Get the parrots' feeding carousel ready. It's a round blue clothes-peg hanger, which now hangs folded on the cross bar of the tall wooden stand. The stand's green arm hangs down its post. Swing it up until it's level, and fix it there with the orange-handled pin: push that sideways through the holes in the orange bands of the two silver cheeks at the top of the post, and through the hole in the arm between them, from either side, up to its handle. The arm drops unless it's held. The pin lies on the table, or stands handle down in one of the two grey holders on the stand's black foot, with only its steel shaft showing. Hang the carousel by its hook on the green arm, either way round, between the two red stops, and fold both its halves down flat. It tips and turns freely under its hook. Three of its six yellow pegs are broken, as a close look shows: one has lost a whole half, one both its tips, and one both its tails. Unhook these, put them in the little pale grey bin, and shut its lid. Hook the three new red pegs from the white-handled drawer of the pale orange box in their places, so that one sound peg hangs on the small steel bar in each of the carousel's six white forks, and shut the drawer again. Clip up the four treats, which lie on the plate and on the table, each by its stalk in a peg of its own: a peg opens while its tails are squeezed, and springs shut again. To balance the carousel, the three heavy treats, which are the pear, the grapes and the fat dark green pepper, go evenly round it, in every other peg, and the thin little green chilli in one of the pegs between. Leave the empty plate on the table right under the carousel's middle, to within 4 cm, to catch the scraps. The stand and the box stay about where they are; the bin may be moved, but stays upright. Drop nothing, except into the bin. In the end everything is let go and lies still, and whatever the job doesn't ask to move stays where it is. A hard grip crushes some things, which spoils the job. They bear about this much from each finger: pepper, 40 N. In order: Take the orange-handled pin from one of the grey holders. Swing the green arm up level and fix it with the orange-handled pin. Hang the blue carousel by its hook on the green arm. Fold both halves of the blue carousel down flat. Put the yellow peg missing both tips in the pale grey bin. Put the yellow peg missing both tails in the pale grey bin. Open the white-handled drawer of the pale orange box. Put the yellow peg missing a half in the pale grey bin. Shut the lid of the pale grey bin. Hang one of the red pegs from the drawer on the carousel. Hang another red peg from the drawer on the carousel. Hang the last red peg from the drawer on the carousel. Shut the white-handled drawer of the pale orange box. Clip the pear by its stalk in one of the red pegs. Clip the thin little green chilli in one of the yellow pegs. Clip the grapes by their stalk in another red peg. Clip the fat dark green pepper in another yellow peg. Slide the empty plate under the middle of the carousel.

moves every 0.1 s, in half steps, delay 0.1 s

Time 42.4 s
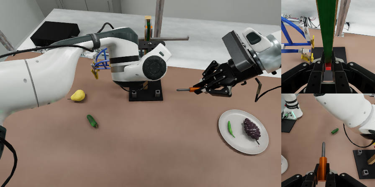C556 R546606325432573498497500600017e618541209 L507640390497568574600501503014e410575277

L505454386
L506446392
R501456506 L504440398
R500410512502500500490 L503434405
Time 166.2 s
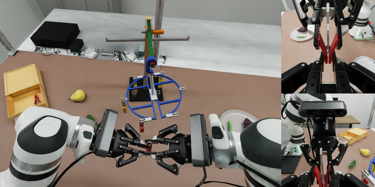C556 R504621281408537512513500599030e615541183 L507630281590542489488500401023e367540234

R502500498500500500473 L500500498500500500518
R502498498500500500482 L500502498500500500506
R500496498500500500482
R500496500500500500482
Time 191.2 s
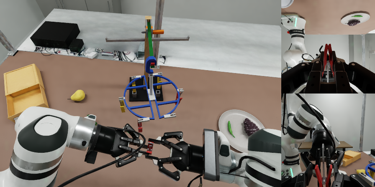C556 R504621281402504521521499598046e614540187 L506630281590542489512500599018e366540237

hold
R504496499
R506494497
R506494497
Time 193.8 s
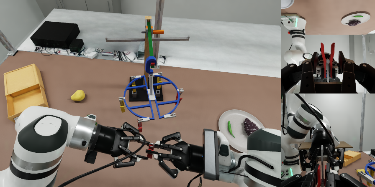C556 R505621281402503521521500598018e613540188 L506630281590542489512500599045e366540237

R496500501
hold
hold
hold
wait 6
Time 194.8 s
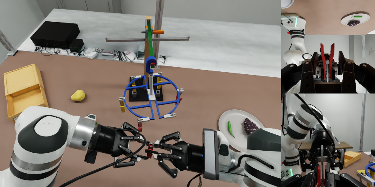C556 R504621281402503521521500598018e614540188 L506630281590543489512500599045e366540236

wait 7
R542504496 L460502505
R585504490 L423502511
R614516519498492500490 L384514520509502505500
R627520543499486504490 L358524525515502510500
R621526572497480506490 L344536527524504517500
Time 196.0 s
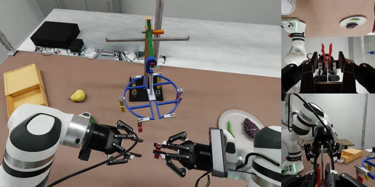C556 R513624282402506517517500599018e614540190 L498632284588546491512497599045e361540235

R603536591495478507490 L344544527529504522500
R585548607493474507490 L346552527532506526500
R572556617491472507490 L350556528532508528500
R567560622491470509490 L350560528532510530500
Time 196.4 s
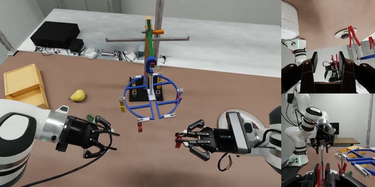C556 R531628293400507505505501600018e617541204 L477639291581558497515483597045e348541231

R567560624491470509490 L352560528530510530500
R541552607491472509490 L352562528529512532500
R516542591493476509490 L354562526527512533500
R475524552497482506490 L354562526523514533500
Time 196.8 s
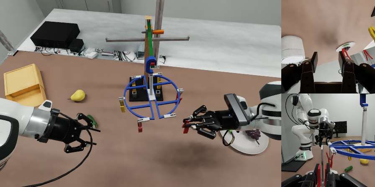C556 R542637310401506492492505600018e621548230 L456648298570571504525470592045e341543224

R446508519499488506490 L354564524521516534500
R449496497499492504490 L356564522516518532500
R462488489 L358564521513518533500
R481488495 L357564519511522533500
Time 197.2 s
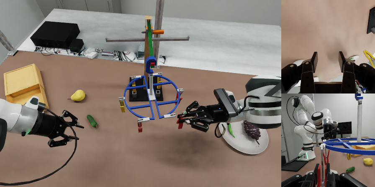C556 R537640314401504485486507599018e621554240 L435656305556582511536464586045e341544216

R494490501 L357566519509524533500
R496492503 L358566521507526533500
R498494500 L358570521503526534500e557488506
R498494500 L358576523499528534500e563482532
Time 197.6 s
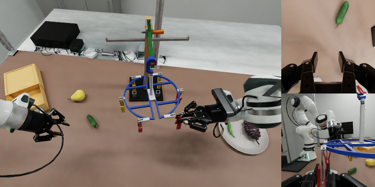C556 R536640314401504484485507599018e621554240 L414664312543589513549465579045e344544213

R498494500 L358580525497528535500
R498494500 L358584527492528533500
R498494500 L361582531488530532500
R498494500 L360580537486530530500
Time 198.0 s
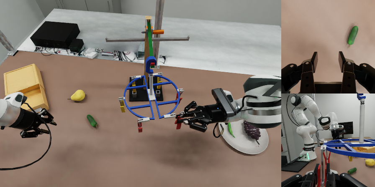C556 R536639314401503484485507599018e621554240 L393672316528595512563472572045e351542216

R498496498 L356582540486530528500
R498496498 L354582540483530526500
L352584540481530525500
L354586540481530525500
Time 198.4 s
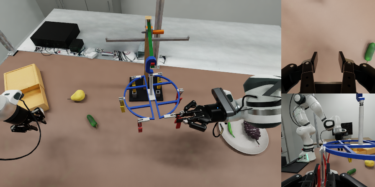C556 R535639314401503485485507599018e621553240 L373681323516599507576484563045e355540229

R501502496 L356588540481530523500
R502502498 L380596535482526519500
R502502498 L401606530484520512500
L431614524485514508500
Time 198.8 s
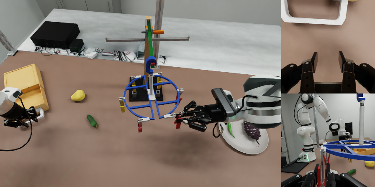C556 R535639314401503485485507599018e621553240 L355690329506600501584495554045e358542246

L452618519486510504500
L471592508488506502500
L482564500490504499500
L491538493492502497500
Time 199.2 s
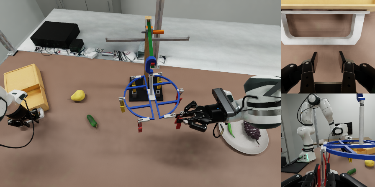C556 R535639314401503485486507599018e621553240 L348703333501600498586500551045e361546262

L495520491493502495500
L494514487495502495500
L494514483495502495500
L494514483494502497500
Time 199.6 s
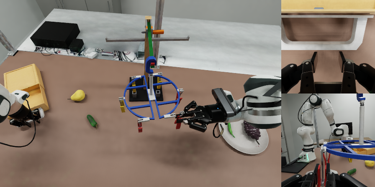C556 R535639314401503485485507599018e621553240 L348705334502600498586500551045e362548265

L498514484494502497500
L500510488
L503506494
hold
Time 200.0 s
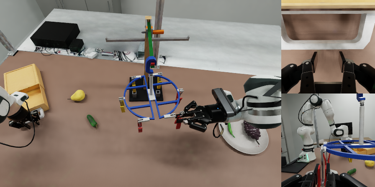C556 R535639314401503485485507599018e621553240 L347706332503600495587500550045e361548266

hold
L501498504
L499498504
hold
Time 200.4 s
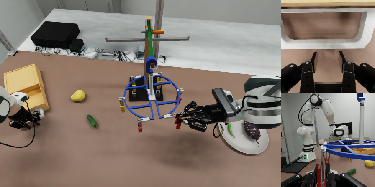C556 R535639314401503485485507599018e621553240 L348707332503600495587500550045e361548267

hold
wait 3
R496500499 L493500509
R490498499502500500490 L484500518
R486498498 L476500532
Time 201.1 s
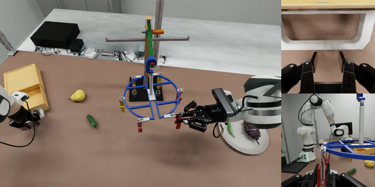C556 R535639314401503485486507599018e621553240 L347706333503600495587500550045e361548267

R481498496 L471502542
R481496496504500501490 L463504555
R481496496 L459504568
R486496498 L453506581
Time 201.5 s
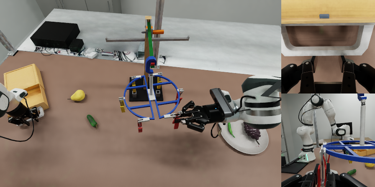C556 R533638314401503486486506599018e620553240 L344706338504600495587499550045e360550270

R490498497 L447506588
R494498499 L446506592
R496498499 L446506594
R496498499 L448506592
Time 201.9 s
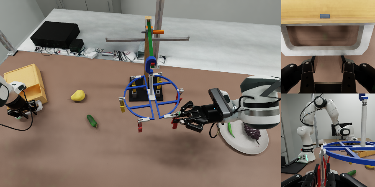C556 R531638314401503486486506599018e619553240 L337706350504600495587499550045e359554276

R496498499 L450508590
R496498499 L456508579
R496498499 L463508568
L471506554
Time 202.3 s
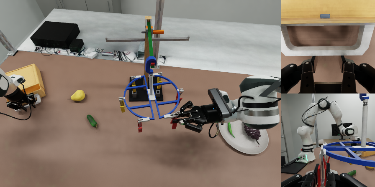C556 R531638313401503485486505599018e619553239 L330706361504600495587499550045e358559283

L478506545
L483504537
R502500502 L486502532
L487502526
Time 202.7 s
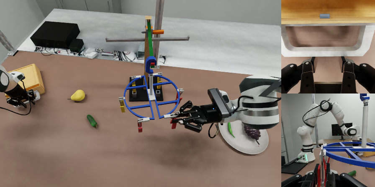C556 R531638313401503486486505599018e619553239 L326707367504600494587500550045e357563287

R498502498 L489500524
R495502497 L491500519
R495502497 L493500519
R496502499 L494500515
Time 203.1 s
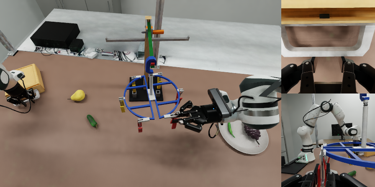C556 R530638313401503486486505599018e619553239 L325707369504600494587500550045e356564288

L496500513
R496500501 L497500510
R496500501 L497500508
R492502499 L499500508
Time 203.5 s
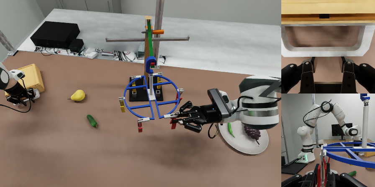C556 R530638313401503486486505599018e619553239 L325707370503600494587500550045e356564288

R490502499 L499500506
R490502499 L499500504
R488502500
R488502500
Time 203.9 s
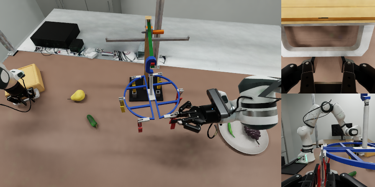C556 R529638313401502486486505599018e619553239 L325707371503600495587500550045e356565289

R486502498
R490502499
R492502499
R494502499
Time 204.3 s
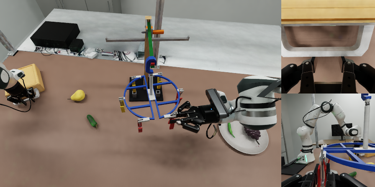C556 R528638313401502486486505599018e619553239 L325707371503600495587500550045e356565289

R494504501
R494504501
R496502499
R496502501
hold
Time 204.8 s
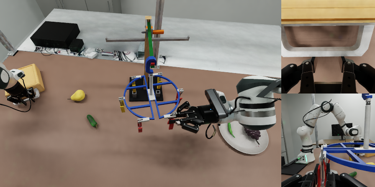C556 R527638313401503486486505599018e619553239 L325707371503600495587500550045e356565289

hold
R503502504
R503500504
hold
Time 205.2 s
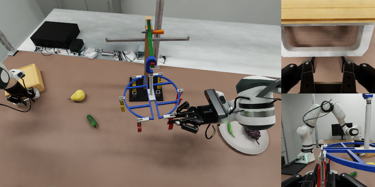C556 R527638313401503486486505599018e618553239 L325707371503600495587500550045e356565289

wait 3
R500506500
R500512498
R498518498
R498524498500502500490
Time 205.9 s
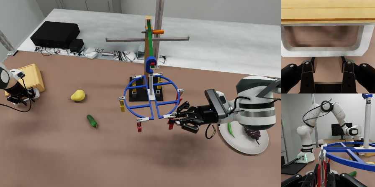C556 R527638313401503486486505599018e618553239 L325707371503600495587500550045e356565289

R496528501502502500490
R494530503
R495528505504502501490
R493526509506500501490
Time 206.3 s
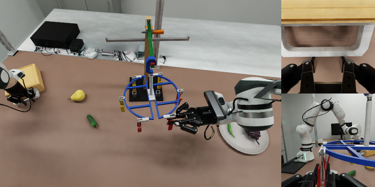C556 R527641313401503486487503599018e618554240 L325707371503600495587500550045e356565289

R491526511506500501490
R492524515508500501490
R492520515
R494514513
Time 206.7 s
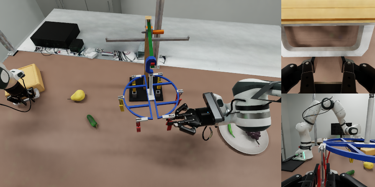C556 R526643313401504487487500599018e618555242 L325707371503600495587500550045e356565289

R495512511
R495510509
R495510509
R495510509
R497508506
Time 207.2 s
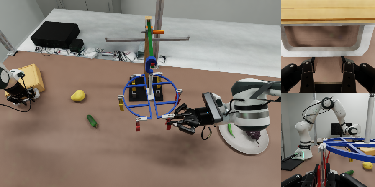C556 R526644314401504487487498599018e618555243 L325707371503600495587500550045e356565289

R497506505
R498504502
hold
hold
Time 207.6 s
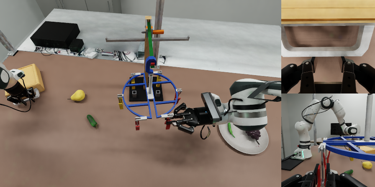C556 R526645315401503487487499599018e618556244 L325707371503600495587500550045e356565289

hold
R500498498
R500498498
R500498498
R500498498
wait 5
R502498500500500500534 L513470478
R502498500500500500534 L525440458
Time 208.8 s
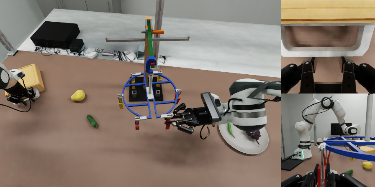C556 R525645315401503487487499599018e618556244 L325707371503600495587500550045e356564288

R502498498500500500534 L550418451500512502540
R502498500500500500523 L572402448500524500540
R543498502500500500510 L586414462500536500540
R582498507 L590436476498544498528
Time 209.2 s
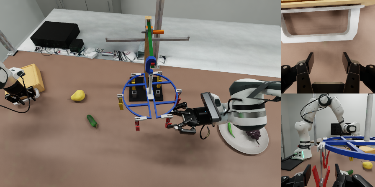C556 R525645315401503487487499599052e618556244 L331699368502600496590500544066e358559282

R601498500502500484500 L585458490496552499515
R606498490502498469500 L581474499496556499500
R582494481502498457500 L577480506494558501500
R555490474501498447500 L576478510494558501500
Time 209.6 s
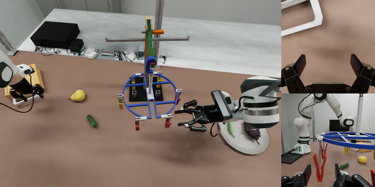C556 R538647318401510488488497599052e621555242 L344693368501600496598500522088e361554277

R539490478502500441500 L577474514494558501500
R534492485502500439500 L575470518494558499500
R536496501502502439500 L573470518494558499500
R540500515502502439500 L571470521496558501500
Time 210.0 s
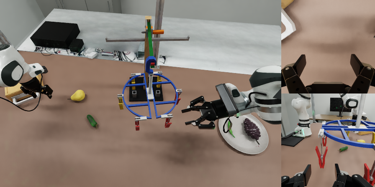C556 R544645319408537489487497599052e620548231 L357691370499600495600500494088e364554277

R543504533500504441500 L571472521496558501500
R543504551500504441500 L573474520494558501500
R544504571500504443500 L573474520494558501500
R544504585500504443500 L574476524494558503500
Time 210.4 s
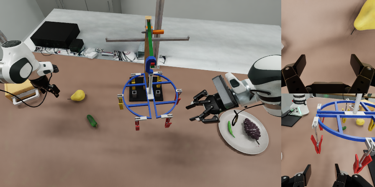C556 R550645324423563492487498599052e618546225 L368688373498600496594500467088e366555277

R546506603501504445500 L572480526494558503500
R546512619501504445500 L573484528494558503500
R513524607500504454500 L573486528494558503500
R480534592499504464500 L573488530494558503500
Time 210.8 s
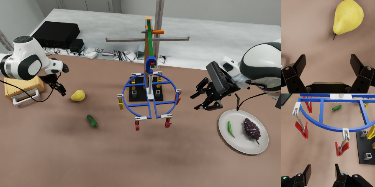C556 R557643336444583495488498599052e616547228 L381685376497600497582501442088e369555277

R472536560497504476500 L573488530492558503500
R483532537496502486500 L573488530492558503500
R501524522495502491500 L573498532494558503500
R516516514495504493500 L571508533494558503500
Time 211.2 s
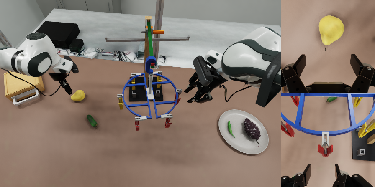C556 R552646344452588496488498599052e614551236 L392683379495600498562501422088e372557279

R519512509495504493500 L550540525494542503500
R515510506495504493500 L529568518494528503500
R508510503495502495500 L510560515494516503500
R502510500495500497500 L500542516496510503500
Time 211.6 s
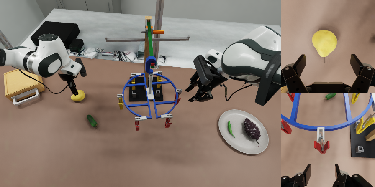C556 R554647346454589496489498599052e614552237 L400687381495600498547500412088e374560283

R500506498 L498518516498508502500
L498500516498508502500
L498494514500508502500
L498494512498506502500
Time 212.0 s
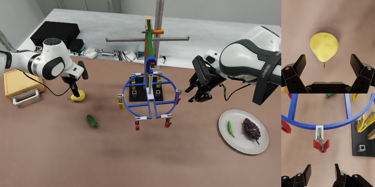C556 R554648346455589495489500599052e613553238 L401692382494600497545500411088e375563286

L497498508
L497502505
L496504501
L498504500
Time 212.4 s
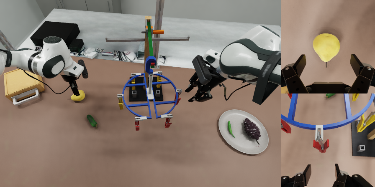C556 R554648346455589495489500599052e613553238 L401691383494600497544500410088e375563286

hold
hold
hold
hold
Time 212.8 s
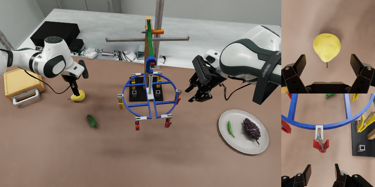C556 R554648346455589495489500599052e613553238 L400691383493600496543499410088e375564287

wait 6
R483500494 L498514498
R467500492 L496530501
R450500491 L496544501
R440500492 L496556503
